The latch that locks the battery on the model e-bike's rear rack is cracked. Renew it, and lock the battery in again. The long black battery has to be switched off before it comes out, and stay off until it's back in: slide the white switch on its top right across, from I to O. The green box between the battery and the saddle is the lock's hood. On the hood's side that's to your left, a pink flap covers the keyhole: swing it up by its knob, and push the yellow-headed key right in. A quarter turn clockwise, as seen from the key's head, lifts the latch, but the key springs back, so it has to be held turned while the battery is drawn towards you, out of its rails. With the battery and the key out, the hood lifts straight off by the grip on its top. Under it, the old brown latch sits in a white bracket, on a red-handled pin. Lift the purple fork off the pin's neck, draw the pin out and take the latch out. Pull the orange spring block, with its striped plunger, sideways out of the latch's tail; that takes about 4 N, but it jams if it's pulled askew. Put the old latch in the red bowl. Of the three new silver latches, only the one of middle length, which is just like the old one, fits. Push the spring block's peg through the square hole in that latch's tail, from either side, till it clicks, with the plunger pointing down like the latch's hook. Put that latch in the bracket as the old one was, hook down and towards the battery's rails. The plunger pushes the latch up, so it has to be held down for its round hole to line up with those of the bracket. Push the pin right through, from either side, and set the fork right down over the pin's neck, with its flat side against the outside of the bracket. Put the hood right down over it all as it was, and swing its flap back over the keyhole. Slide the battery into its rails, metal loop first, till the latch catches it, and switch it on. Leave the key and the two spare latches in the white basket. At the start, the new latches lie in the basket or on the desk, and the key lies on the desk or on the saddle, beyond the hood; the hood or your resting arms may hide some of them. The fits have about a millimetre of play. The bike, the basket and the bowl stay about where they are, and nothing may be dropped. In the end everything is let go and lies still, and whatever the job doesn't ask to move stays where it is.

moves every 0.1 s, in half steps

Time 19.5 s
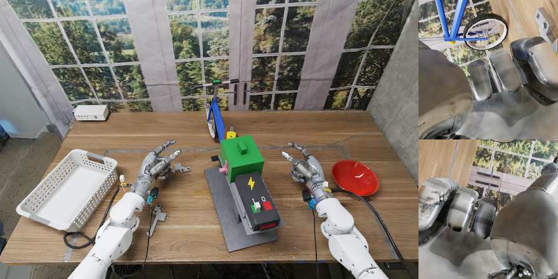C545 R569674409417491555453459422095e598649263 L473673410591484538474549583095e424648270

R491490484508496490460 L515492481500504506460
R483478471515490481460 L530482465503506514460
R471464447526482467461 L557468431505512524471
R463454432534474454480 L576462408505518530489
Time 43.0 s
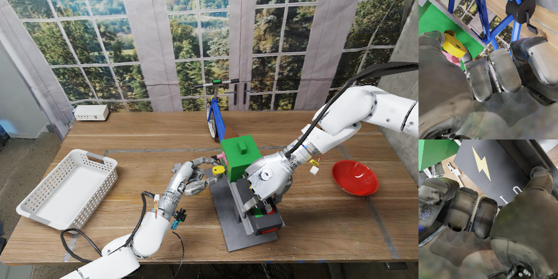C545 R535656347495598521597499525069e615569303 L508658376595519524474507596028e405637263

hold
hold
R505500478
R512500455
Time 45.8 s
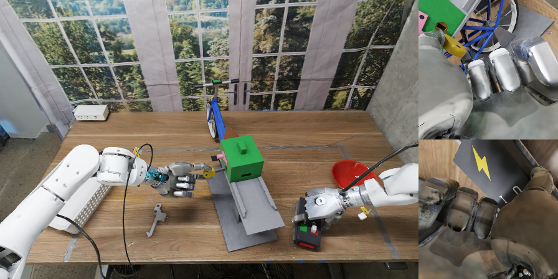C545 R583699355506598520595500470069e629586286 L498659374600501506499600505028e400621282

R510530496500500498530 L370514508536490504490e429462399
R510514498502500498530 L363518517550488508490e432456385
R510506500500500498524 L360526511553488513490
R510506498 L366530506549486516490
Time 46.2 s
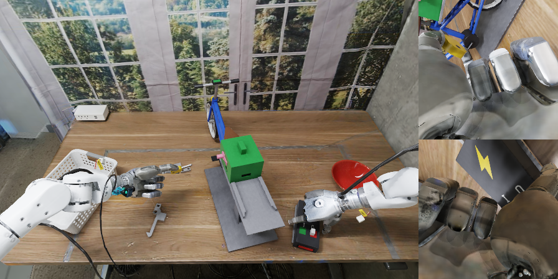C545 R583701355506598520596501471092e629587286 L472662379599503514491592539028e389614263

R510486498 L364530510545484524490
R510464496 L362528511543484528490e492502424
R508448502 L361524515542484534490e499514434
R506444506 L359520519540482536490
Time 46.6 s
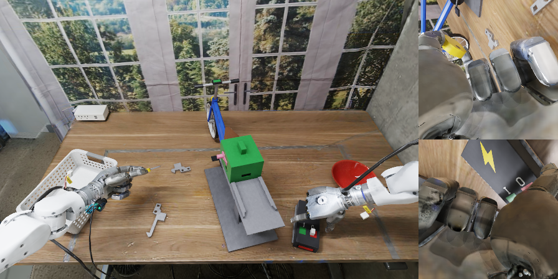C545 R584695354506598519596500471092e630584284 L445667382595519526468571563028e387613250

R506466506 L359516523534482546490
R506486506 L359516525531482555490
R508500500 L361510525525486561490e497490484
R508502500 L361508525519486565490e498492490
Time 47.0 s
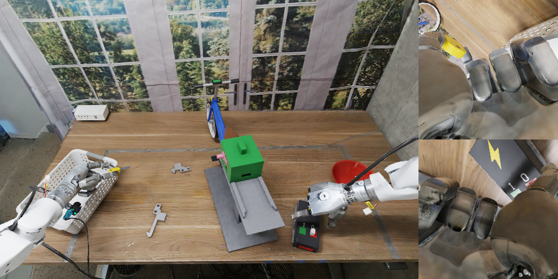C545 R584692354506598520596500471092e630582283 L418672386577548541439538570028e386611246

R506502500 L359504527511486564490
R504502500 L361506527505490564490
L369506526499492558490
L375506524492492550490e499496520
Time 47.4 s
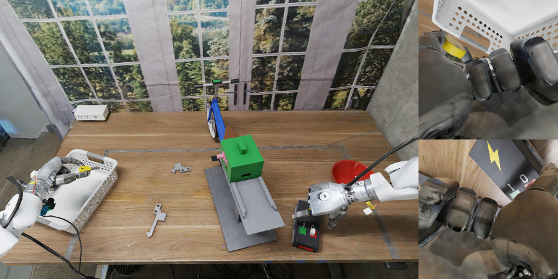C545 R584692354507598520596500471092e630582283 L392676389548576545426507566028e384606249

L411516520494494534490e507524516
L439520525499492518490
L477536521500496508490
L495542518
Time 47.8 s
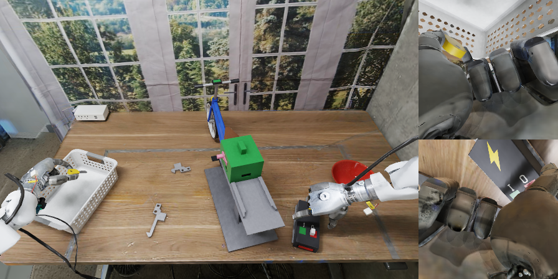C545 R584692354507598520596499470092e630582283 L381684392535583544423499564028e386611252

L505522514e514538507
L502500510e508522502
L498484510
L496482510
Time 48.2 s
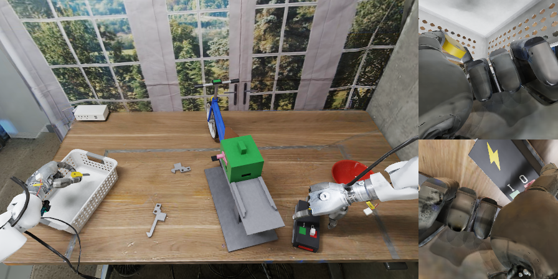C545 R584692354507598520596499470092e630582283 L382687392536583543423499564028e387615252

L496484510
L498486510
L498490506
L498494502
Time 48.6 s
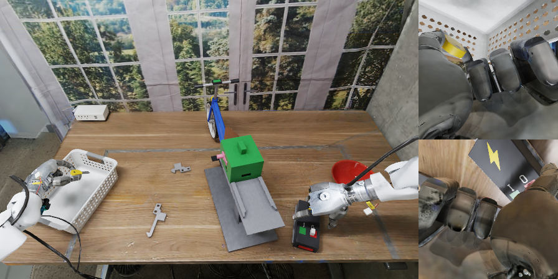C545 R584692354507598520596499470092e631583283 L382685393536582545423499564028e387615252

hold
hold
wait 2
Re507526486
Re511554473
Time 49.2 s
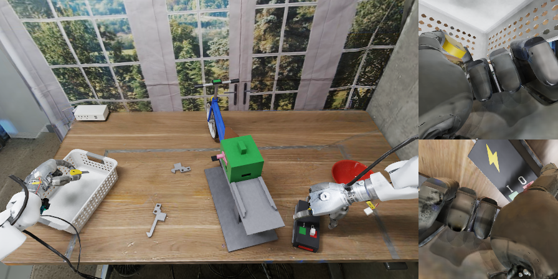C545 R585692354507598520596499471092e631585282 L382685393536582545423499564028e387615252

R496500500e508570468
Re504576468
R510506490e500586464
R519514479496500496500e494602460
